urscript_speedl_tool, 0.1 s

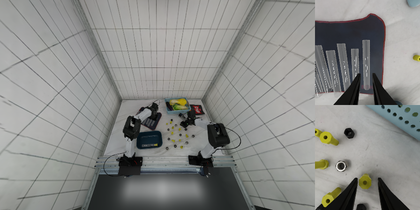R 272 897 487, -31 88 36, 76 0 65, 44. L -43 862 529, 11 96 25, 91 0 -41, 24. Camera 923, 0 76 64, 100 0 0

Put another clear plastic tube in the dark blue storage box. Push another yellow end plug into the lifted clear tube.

speedl(in_tool([0.000, 0.000, 0.000, 0.00, 0.00, 0.00]), a=5) # right
rq_move(135) # right
speedl(in_tool([0.000, 0.000, 0.018, 0.00, -0.02, -0.01]), a=5) # left
rq_move(190) # left
